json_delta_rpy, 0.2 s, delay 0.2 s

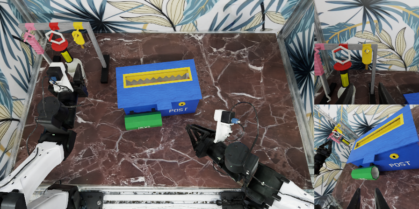R 210 -93 201, 74 61 -29, 29 -67 -68, 24. L 393 282 261, 100 0 4, 0 -100 1, 41. Camera 3 1 867, 40 2 -92, 0 -100 -2

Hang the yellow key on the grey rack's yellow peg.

{"right": {"grip": 0.26}, "left": {"position": {"x": 0.4, "y": 0.4, "z": 0.2}, "grip": 0.44}}
